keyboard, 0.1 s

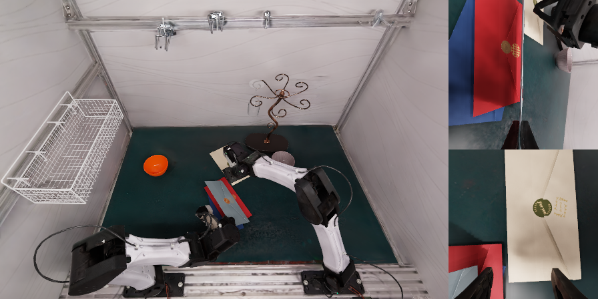R 36 832 544, -22 88 43, 88 -2 48, 62. L 21 800 315, 38 56 74, 55 -78 31, 2. Camera 883, -1 77 64, 100 1 0

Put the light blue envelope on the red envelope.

R> a1 f2 L> x2
